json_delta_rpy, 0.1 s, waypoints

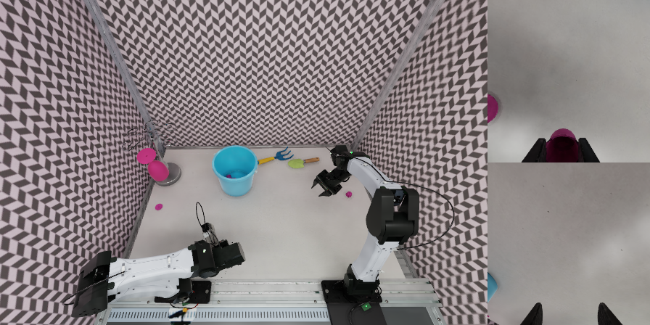R 371 -247 114, 6 35 -94, -74 -61 -28, 44. L 135 172 84, 53 -2 -85, 35 -91 23, 26. Camera -102 65 887, 64 2 -77, 0 -100 -2

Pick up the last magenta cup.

{"right": {"position": {"x": 7.9, "y": -48.2, "z": -6.4}, "rotation": {"roll": -12.9, "pitch": -7.1, "yaw": 0.8}, "grip": 0.48}, "left": {"position": {"x": -28.4, "y": 51.4, "z": -12.5}, "rotation": {"roll": 9.6, "pitch": 6.0, "yaw": 7.7}, "grip": 0.20}}
